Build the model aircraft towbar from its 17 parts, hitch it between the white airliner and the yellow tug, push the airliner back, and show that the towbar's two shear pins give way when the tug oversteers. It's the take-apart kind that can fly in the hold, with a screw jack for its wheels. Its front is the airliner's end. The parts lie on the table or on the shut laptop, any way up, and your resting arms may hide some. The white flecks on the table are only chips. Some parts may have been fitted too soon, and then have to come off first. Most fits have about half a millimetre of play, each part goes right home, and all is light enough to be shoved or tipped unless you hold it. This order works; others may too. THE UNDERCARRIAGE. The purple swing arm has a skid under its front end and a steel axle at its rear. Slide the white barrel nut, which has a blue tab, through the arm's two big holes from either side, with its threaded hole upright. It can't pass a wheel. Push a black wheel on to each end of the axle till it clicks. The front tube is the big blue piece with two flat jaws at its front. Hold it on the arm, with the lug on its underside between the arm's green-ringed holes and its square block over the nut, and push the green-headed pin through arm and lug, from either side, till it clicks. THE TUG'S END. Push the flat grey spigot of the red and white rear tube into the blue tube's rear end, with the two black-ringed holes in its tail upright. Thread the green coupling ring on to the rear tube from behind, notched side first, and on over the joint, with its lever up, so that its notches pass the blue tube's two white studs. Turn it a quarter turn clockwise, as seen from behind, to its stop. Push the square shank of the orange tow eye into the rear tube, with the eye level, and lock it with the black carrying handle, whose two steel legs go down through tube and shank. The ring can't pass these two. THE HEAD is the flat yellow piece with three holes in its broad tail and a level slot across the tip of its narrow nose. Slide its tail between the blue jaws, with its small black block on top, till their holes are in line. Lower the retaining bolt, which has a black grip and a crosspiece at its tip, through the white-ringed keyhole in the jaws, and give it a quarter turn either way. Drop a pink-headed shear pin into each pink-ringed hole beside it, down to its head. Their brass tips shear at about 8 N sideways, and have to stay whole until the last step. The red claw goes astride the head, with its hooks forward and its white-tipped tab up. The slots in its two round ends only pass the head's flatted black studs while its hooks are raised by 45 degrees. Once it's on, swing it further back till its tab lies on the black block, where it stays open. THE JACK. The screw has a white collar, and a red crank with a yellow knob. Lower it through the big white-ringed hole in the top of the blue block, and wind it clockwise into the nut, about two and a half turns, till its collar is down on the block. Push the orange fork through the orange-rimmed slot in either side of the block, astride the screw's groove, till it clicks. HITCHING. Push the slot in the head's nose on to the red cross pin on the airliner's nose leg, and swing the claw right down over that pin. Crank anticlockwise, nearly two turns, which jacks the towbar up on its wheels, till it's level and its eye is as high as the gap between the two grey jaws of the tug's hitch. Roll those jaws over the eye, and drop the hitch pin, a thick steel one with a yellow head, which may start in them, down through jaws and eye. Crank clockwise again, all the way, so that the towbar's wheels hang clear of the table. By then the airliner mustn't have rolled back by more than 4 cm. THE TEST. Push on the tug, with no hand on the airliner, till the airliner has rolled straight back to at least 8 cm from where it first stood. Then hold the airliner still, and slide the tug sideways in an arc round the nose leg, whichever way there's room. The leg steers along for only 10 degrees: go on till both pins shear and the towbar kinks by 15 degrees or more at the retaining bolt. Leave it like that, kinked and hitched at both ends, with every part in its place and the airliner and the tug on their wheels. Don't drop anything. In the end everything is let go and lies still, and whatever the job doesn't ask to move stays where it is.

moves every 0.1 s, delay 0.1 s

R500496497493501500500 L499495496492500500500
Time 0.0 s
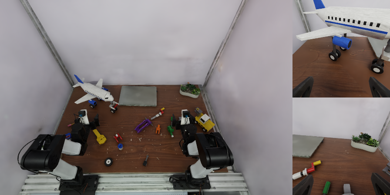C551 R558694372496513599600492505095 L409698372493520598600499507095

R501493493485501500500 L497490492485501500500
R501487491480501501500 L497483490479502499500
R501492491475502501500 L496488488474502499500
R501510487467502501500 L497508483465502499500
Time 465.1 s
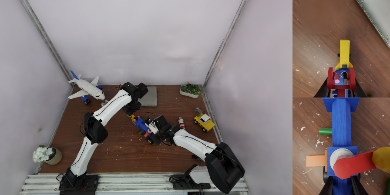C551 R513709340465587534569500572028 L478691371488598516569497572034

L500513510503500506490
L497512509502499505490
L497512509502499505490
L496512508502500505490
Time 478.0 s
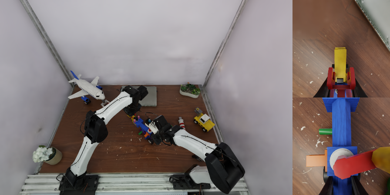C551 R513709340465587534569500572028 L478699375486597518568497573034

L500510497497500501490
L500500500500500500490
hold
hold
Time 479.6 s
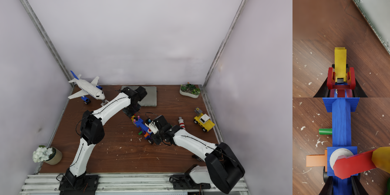C551 R513709340465587534569499572028 L477699375489597521568492573034

L500503494
L500503494
L500503494
L500503494
L500503494
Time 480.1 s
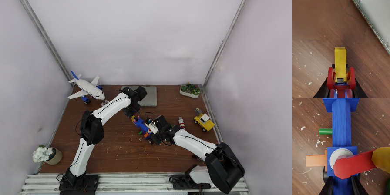C551 R513709340465587534569499572028 L477699375489597521568492573034

L500503494
L500503494
L500503494
L500503494
L500502494
L500501494
L500500494
L500499494
L500499494
L500498494
L500498494
L500499494
L500499494
L500499494
L500499494
L500499494
L500498495
L500498495
L500498495
L501498500
L502497502
L501497503
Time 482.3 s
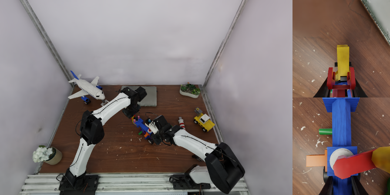C551 R513709340465587534569499572028 L477699373489598518568494573034

L501497503
L501498503
L502498504503500499490
L501498504503500498490
L501499505503500498490
L501499506503500498490
L501499506503500498490
L502499507503500498490
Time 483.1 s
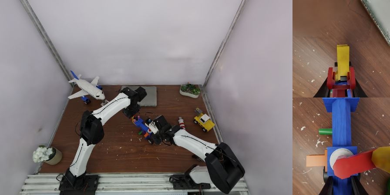C551 R513709340465587534569500572028 L477700373490598518568494573034

L502499507503500498490
L503499507503500498490
L503499507503500498490
L503499508503500498490
L503499508503500498490
L504499508503500498490
L504499507503500498490
L502500505
L501500503
L500500502
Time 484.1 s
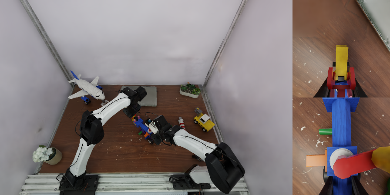C551 R513709340465587534569500572028 L478699374491598520568491572034

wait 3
L499501501
L499502501
L499503501
L499504501
L499504501
L499505501
L499504502499500501490
L499504502499500502490
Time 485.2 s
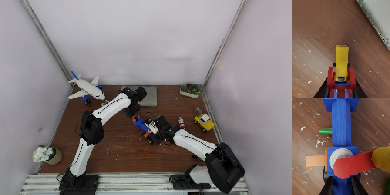C551 R513709340465587534569500572028 L478700374491598520569491572034

L499504502498500503490
L499505502498500503490
L498505502497499504490
L498504501498499504490
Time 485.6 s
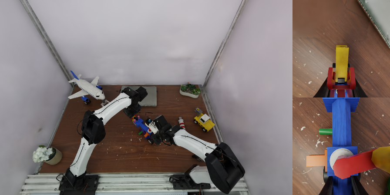C551 R513709340465587534569500572028 L479701374490598518569494572034

L498503502498499503490
L497503501499499503490
L498502502
L498502501
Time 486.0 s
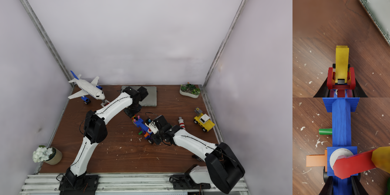C551 R513709340465587534570500572028 L479701374488598517569496572034

L498502502
L498502501
L498502501
L498502501
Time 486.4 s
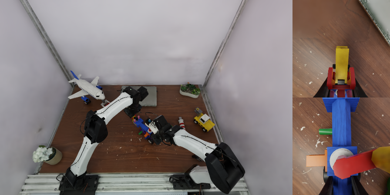C551 R513709340465587534570500572028 L479701375487598517569497572034

L499502501
L499502501
L499502501
L499502500
L499502501
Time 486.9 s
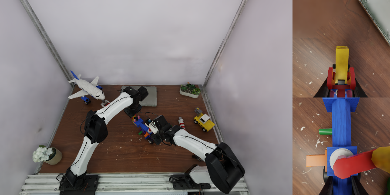C551 R513709340465587534570499572028 L479701375487598517569497572034

L499501501
L499501501
hold
L499501500
L500500500
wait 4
